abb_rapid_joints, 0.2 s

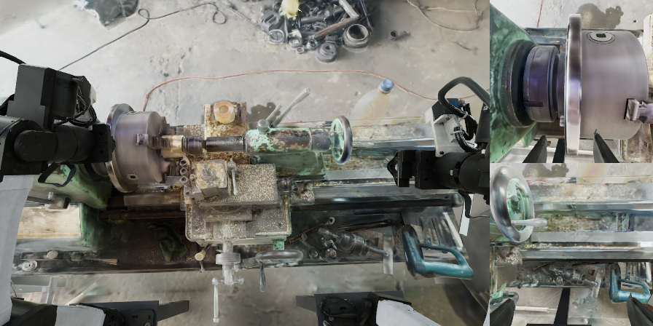R joints -13 78 99 -85 -7 -11, 276 -354 1239, 46 2 -89, 0 -100 -2, 92. L joints -12 94 117 -87 -6 -12, 343 254 1243, 44 2 -90, 2 -100 -2, 36. Camera 70 -24 1766, 39 -1 -92, -4 -100 -1
T_ROB_R: MoveAbsJ [-13.3,78.3,99.4,-85.1,-6.7,-10.8], vmax, fine, tool0;
T_ROB_R: g_MoveTo 91.8;
T_ROB_L: MoveAbsJ [-12.4,94.4,116.6,-87.3,-6.2,-11.8], vmax, fine, tool0;
T_ROB_L: g_MoveTo 36.3;

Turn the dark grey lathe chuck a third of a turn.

T_ROB_L: MoveAbsJ [-10.4,102.7,126.3,-87.8,-4.4,-8.9], vmax, fine, tool0;
T_ROB_L: g_MoveTo 35.6;
